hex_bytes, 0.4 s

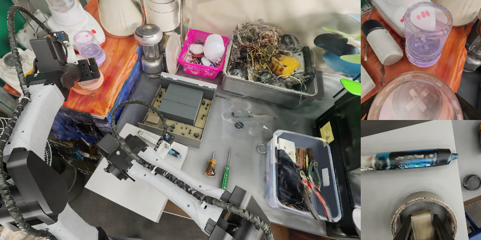R -73 600 167, 19 95 23, 82 -2 -57, 29. L -342 463 483, -16 56 81, 98 -3 21, 93. Camera 699, 0 86 51, 100 -1 0

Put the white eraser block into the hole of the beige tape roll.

7DA801883800800800FFF800800800800800800000
